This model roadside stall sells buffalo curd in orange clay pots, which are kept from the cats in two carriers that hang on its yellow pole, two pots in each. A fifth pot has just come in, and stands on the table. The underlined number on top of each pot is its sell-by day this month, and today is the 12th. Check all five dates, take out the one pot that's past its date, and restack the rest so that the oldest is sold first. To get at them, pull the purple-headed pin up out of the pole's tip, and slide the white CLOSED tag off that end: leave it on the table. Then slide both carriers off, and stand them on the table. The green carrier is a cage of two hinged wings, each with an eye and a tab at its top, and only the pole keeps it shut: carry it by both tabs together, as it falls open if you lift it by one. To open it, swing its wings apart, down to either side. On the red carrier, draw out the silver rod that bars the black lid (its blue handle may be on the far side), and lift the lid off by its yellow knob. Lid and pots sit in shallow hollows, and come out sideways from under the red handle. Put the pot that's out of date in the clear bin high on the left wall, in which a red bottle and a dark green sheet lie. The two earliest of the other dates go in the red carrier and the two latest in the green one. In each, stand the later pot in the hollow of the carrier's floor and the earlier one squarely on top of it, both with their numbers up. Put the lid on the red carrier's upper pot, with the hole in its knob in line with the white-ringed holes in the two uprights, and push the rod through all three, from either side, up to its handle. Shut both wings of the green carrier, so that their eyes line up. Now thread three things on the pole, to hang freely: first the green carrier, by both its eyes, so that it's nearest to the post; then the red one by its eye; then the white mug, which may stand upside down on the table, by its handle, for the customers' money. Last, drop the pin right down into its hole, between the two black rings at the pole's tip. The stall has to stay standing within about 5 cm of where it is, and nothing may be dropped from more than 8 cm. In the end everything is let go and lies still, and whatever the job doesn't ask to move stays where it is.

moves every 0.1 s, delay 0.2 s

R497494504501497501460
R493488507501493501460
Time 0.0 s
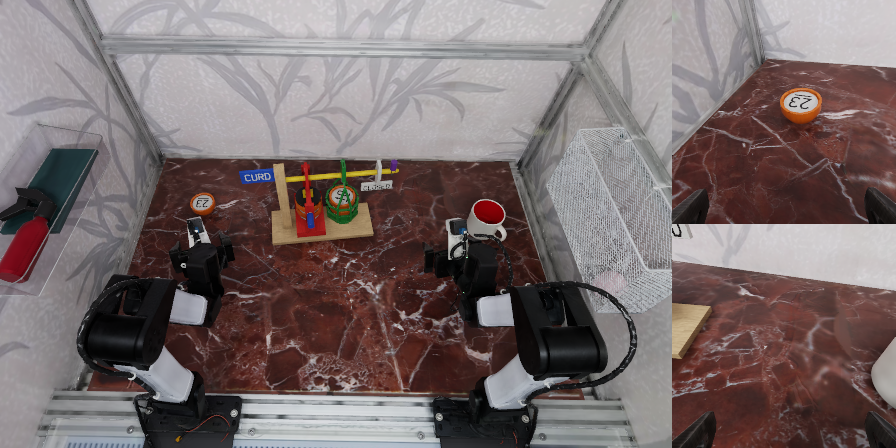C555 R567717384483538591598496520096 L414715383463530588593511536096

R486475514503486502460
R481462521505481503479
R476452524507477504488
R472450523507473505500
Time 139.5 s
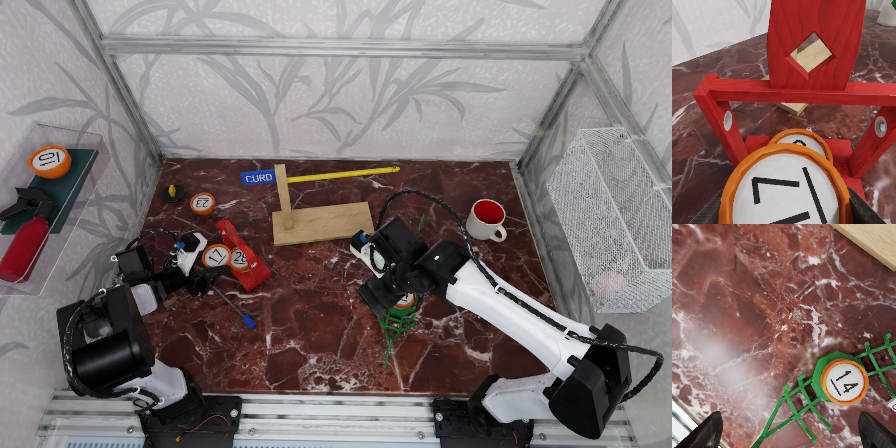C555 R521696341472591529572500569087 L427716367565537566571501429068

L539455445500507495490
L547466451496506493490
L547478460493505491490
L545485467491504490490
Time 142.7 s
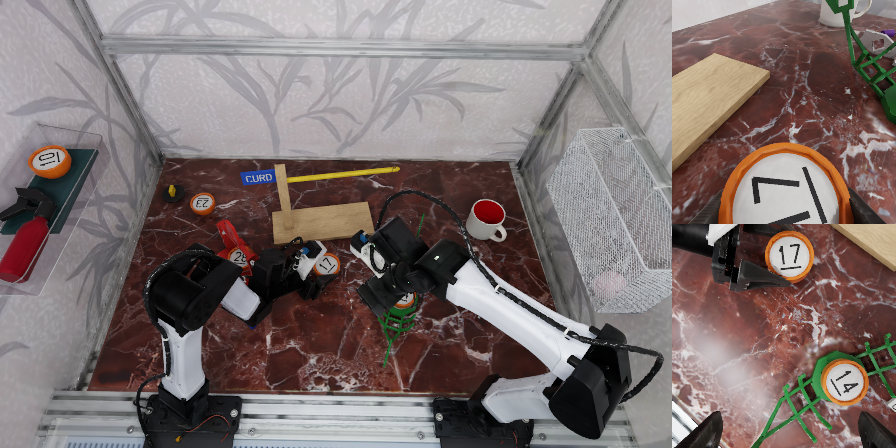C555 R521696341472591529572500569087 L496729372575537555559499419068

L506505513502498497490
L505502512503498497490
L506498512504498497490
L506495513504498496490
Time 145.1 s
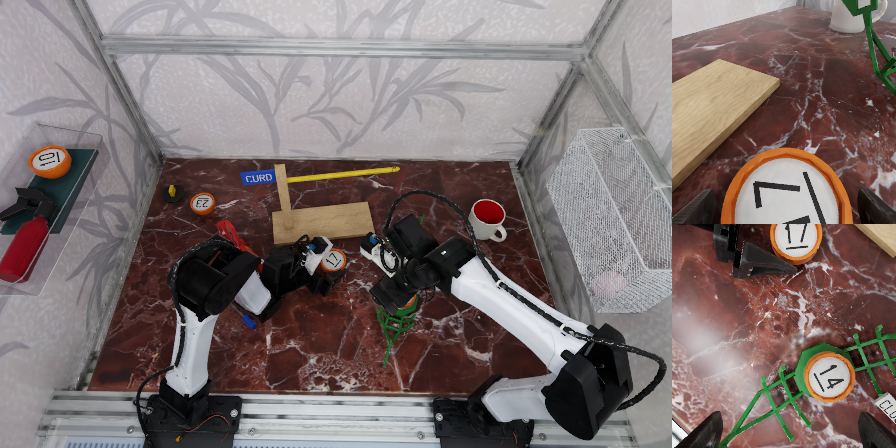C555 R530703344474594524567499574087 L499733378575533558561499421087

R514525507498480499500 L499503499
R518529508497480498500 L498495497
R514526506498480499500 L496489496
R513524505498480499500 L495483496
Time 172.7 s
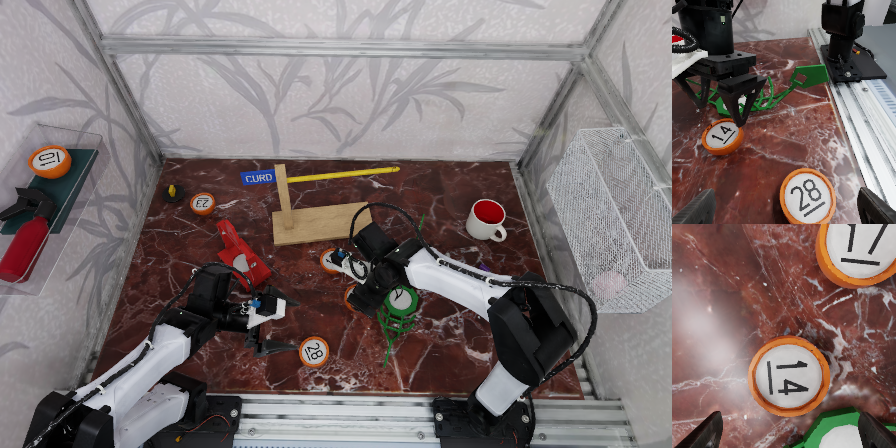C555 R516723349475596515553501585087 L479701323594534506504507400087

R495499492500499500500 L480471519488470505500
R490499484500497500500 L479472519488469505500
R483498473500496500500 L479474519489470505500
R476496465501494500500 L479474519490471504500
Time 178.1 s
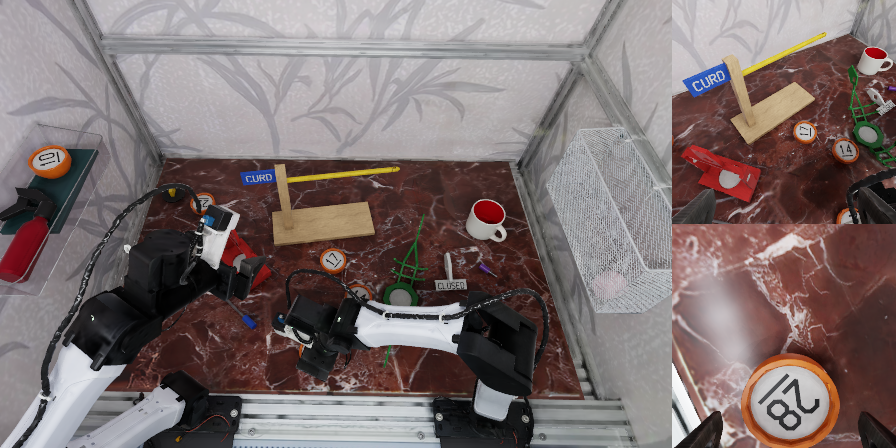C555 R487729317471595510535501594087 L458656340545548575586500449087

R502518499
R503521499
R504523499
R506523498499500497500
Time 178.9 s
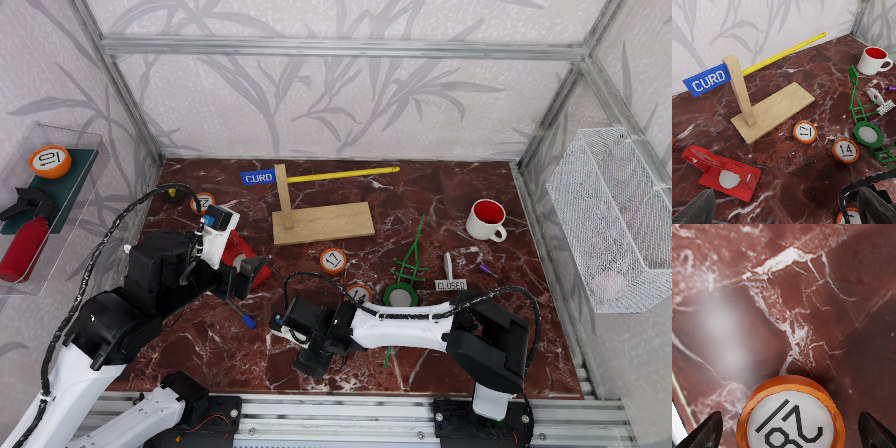C555 R484731318469594511535501594087 L458656340545548575586500449087

R508516498499501496500
R508515498499501496500
R505509499
R502503499
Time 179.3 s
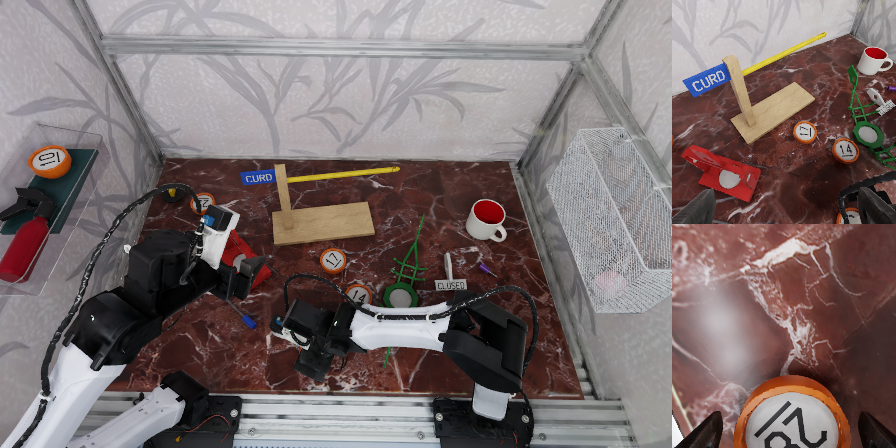C555 R486734317472595510535500594087 L458656340545548575586500449087

hold
hold
hold
hold
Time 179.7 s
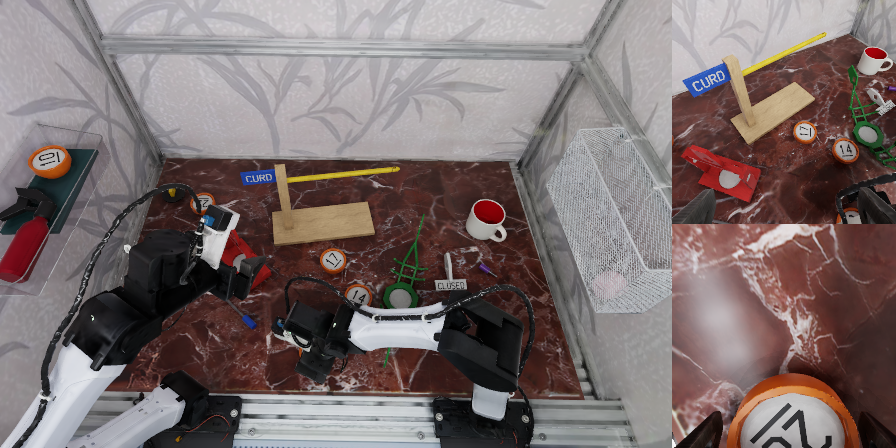C555 R486735317472596510536500593087 L458656340545548575586500449087

R501499500500500500470
R500499500500500500470
R500499500500500500484
R500499500499499500490
R500499500499499500490
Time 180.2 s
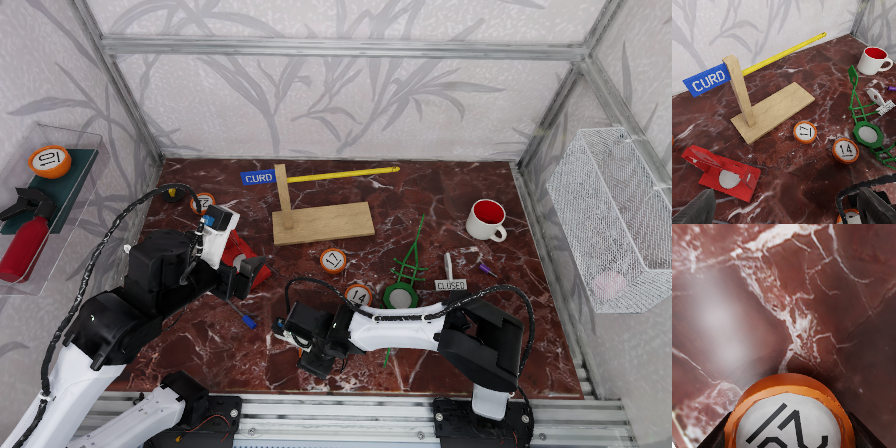C555 R486735317473596511536500593068 L458656340545548575586500449087

R500499500499499500490
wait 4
R500489499
R501479499
R508467504
R512455509
R512451513502500504490
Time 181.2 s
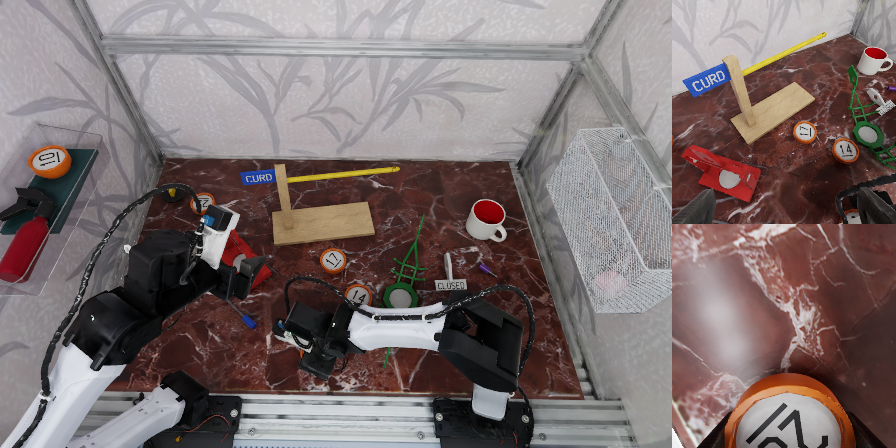C555 R488734316476597508534501594068 L458656340545548575586500449087

R517452517503500505490
R522458517502499503490
R529462518
R521471513
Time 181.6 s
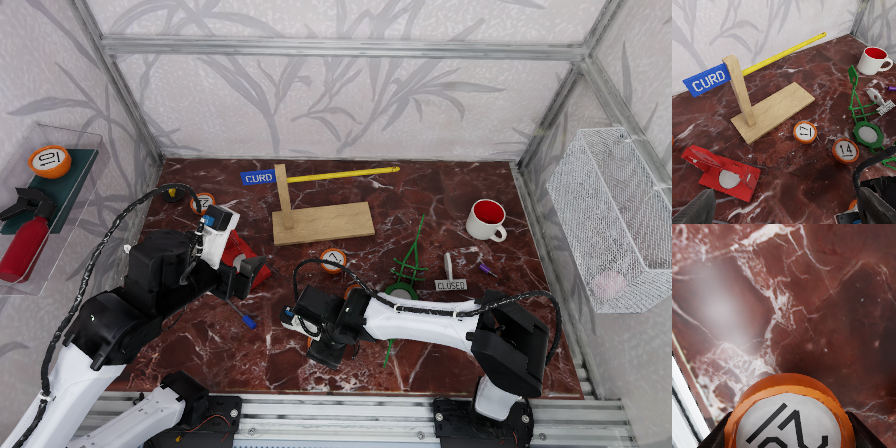C555 R494722320474596509535501594068 L458656340545548575586500449087

R520470512502498502490 L503506502
R521467513502498503490 L506512503500501499500
R525461516502498504490 L508517505
R519465515503499504490 L507515504
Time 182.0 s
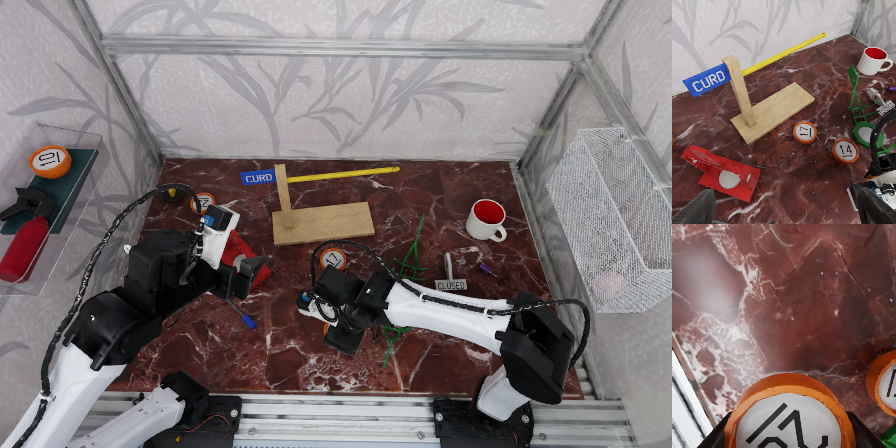C555 R503716324476597508535501594068 L459657341545548575586500449087

R520467514503498504490 L511518507501502498500
R523471513502497502490 L515523510502502498500
R529469515501497502490 L518531511502503498500
R522472514502498503490 L515521509502502498500
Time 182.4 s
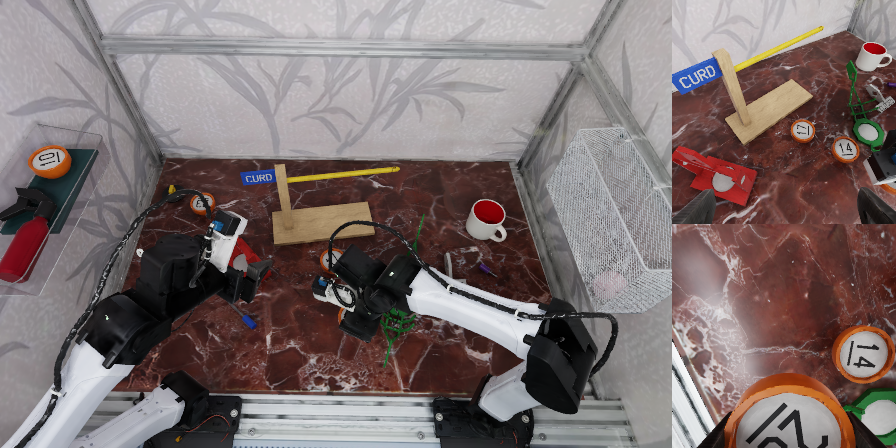C555 R511709328475597508536501593068 L461664342547548574585501447087

R523482513502497503490 L515520511503501496500
R527493514502496503490 L518521513505502496500
R533499517502496503490 L522533514504503496500
R526500512502497502490 L516524511503502497500
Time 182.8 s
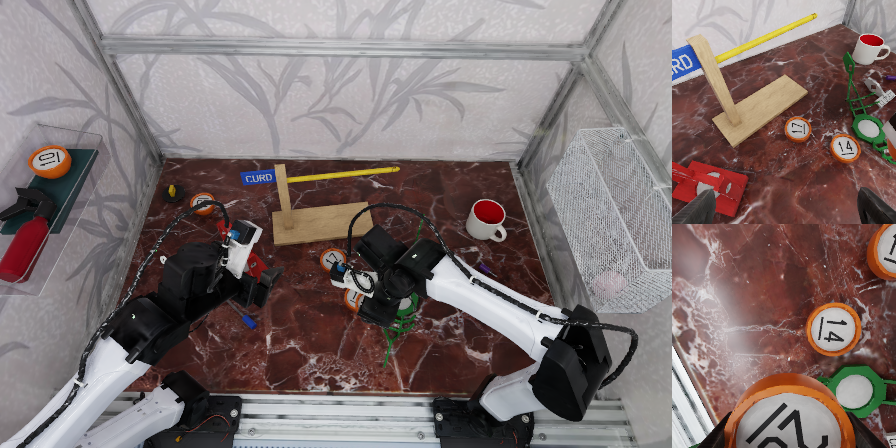C555 R519704334474596509536501593068 L466673344550547573582500443087

R523506510502495502490 L517521513503502496500
R522511511502495503490 L519520514505502495500
R528517514502496503490 L523530514504503496500
R521511514503497503490 L518525510503503497500
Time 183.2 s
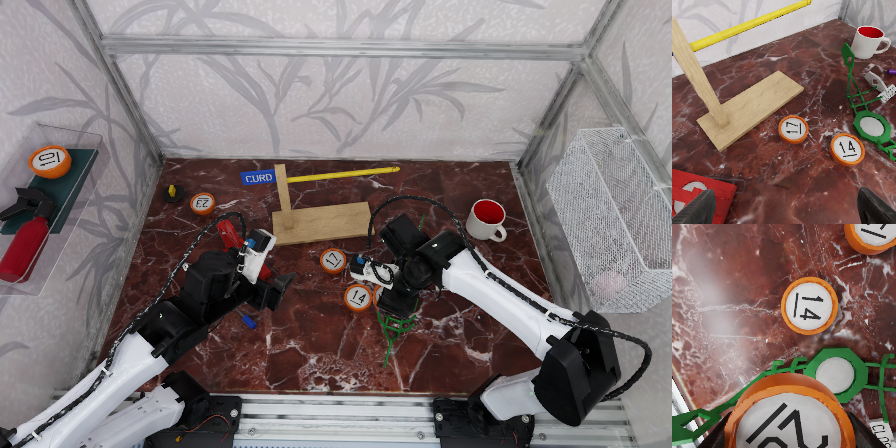C555 R529707338475597507535502594068 L471683347552545572581500441087

R517509515504496504490 L518521512504503496500
R518511517504495504490 L520520514505503495500
R524517518503496504490 L523526515506504495500
R519514515503497502490 L518519510505504495500
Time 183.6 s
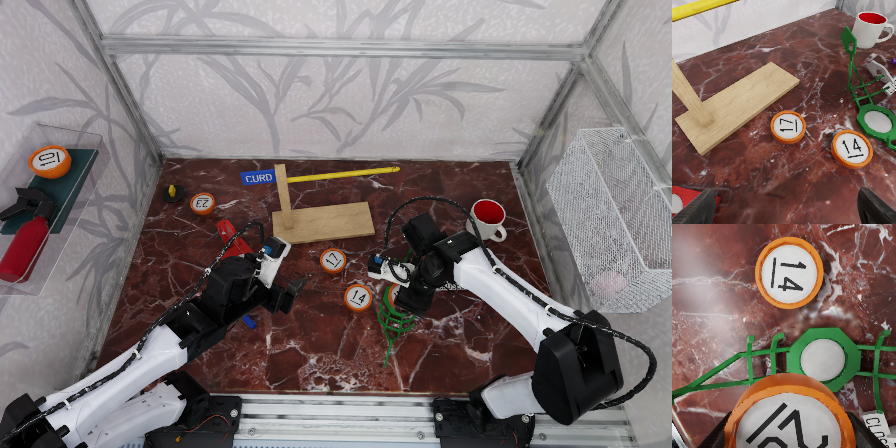C555 R538712342475596508535502594068 L476694351554546571580500439087

R514514512502496502490 L517519513505505495500
R512513512502495502490 L517516517507507494500
R515516512501496503490 L520522521508508494500
R513513510501498502490 L513518516506506496500
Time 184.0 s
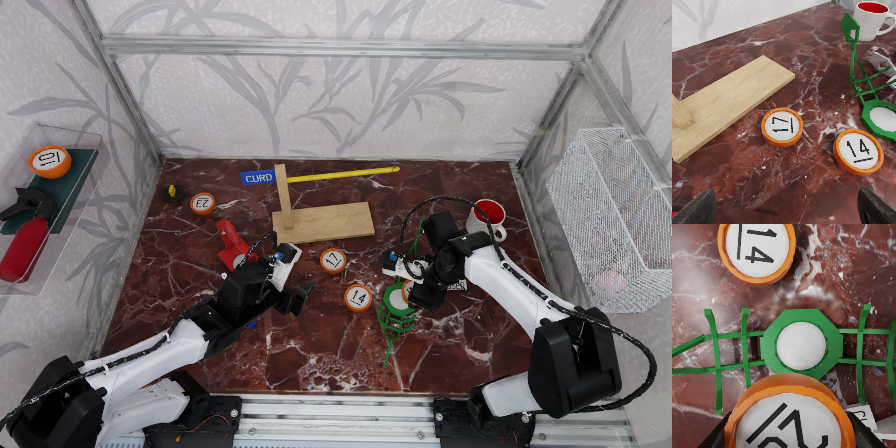C555 R546717346474596509534501594068 L482704354557544569577499436087

R504508505501497502490 L513513517507507494500
R498502502501497502490 L513507521509507493500
R496501500501498502490 L511514522508507494500
R497501500 L510514518507507496500
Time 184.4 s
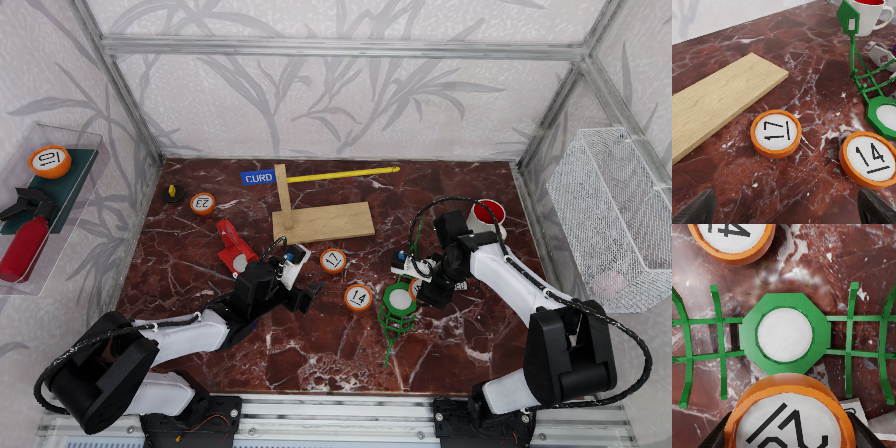C555 R550719349474596509534500594068 L485714360562542567574499433087

R497501500 L509500512508506495500
R497501499 L509495512508506495500
R498501499 L508495512507505496500
R499501499 L507501512505504497500
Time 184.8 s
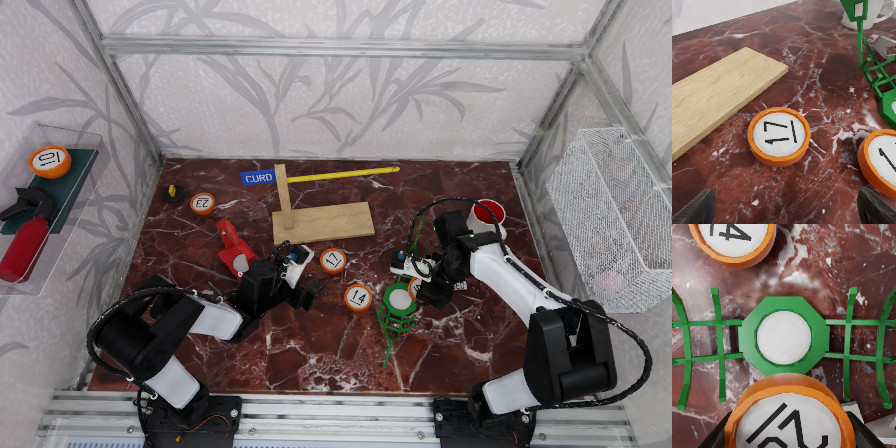C555 R549720349473596510533500594068 L487720364566539564570499429087

L505504509504504498500
L504504508503503498500
L503504508503503498500
L503504508503503498500
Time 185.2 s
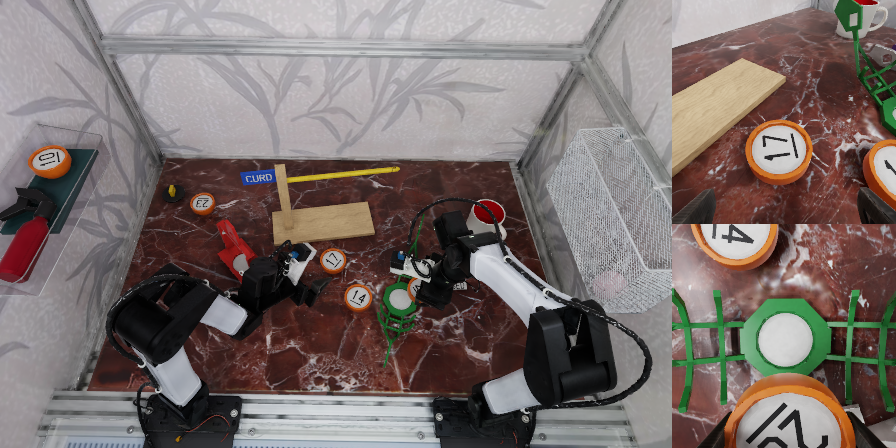C555 R549720349473596509533500594068 L489722366568536564569499427087

L503505507503503499500
L502504505502502499500
L502502503
L501500502
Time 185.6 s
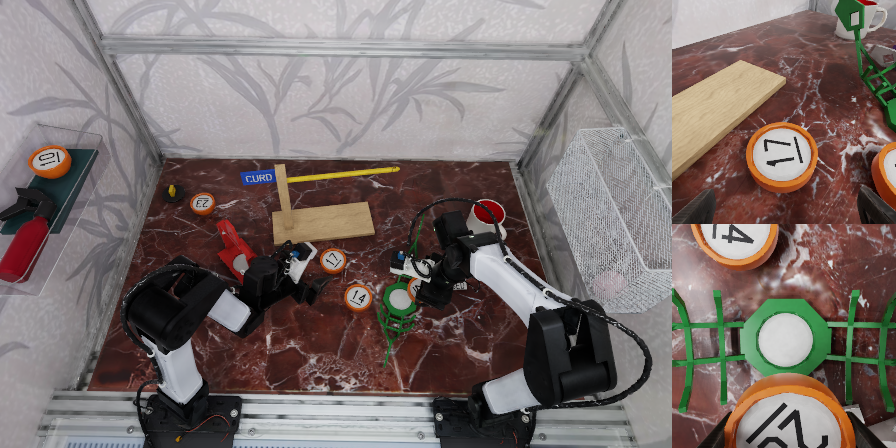C555 R549720349473596509533500594068 L490723368570534563567500426087

L500501502
L500502502
L500503501
L499503501
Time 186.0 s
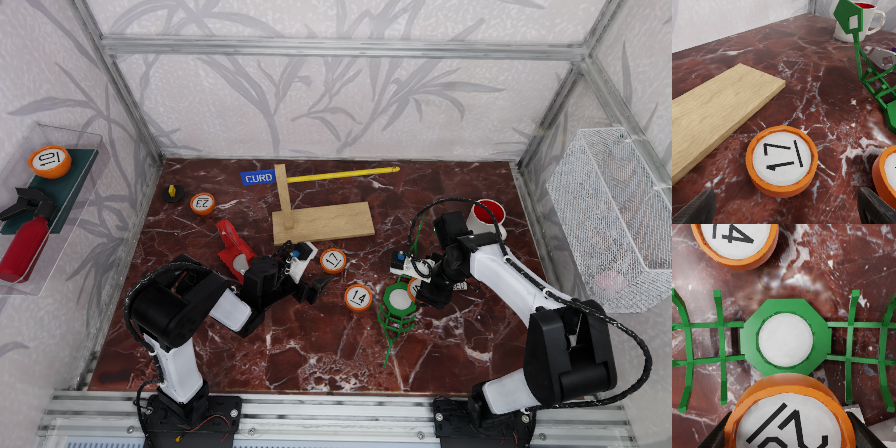C555 R549720349473596509533500594068 L490723369570533563567500426087

L499502501
hold
hold
hold
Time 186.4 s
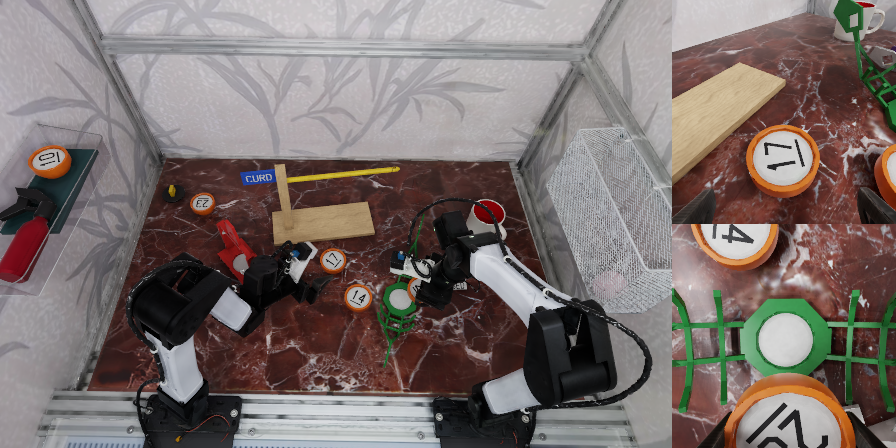C555 R549720349473596509533500594068 L490723369570533563567500425087

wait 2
R491505502
R482510505
R475517508500500501490
R477518511
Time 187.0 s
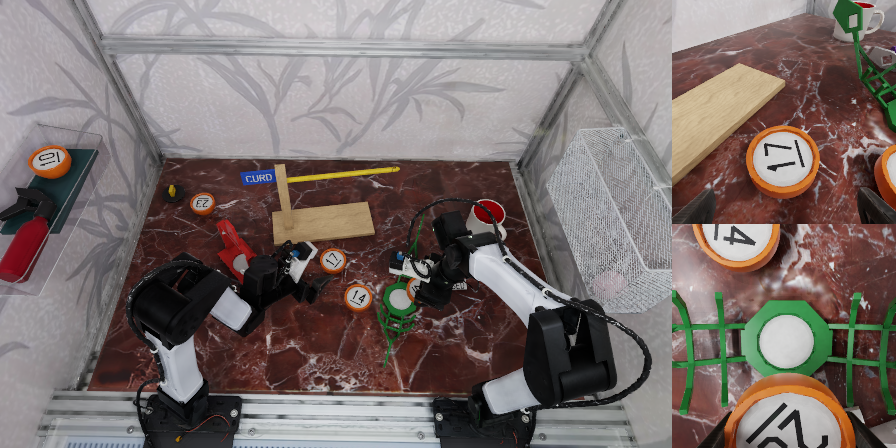C555 R547721349472596508531501595068 L490723369570533563566500425087

R482515512502503501490
R489514511502503501490
R494513509503503500490
R498514507502503500490
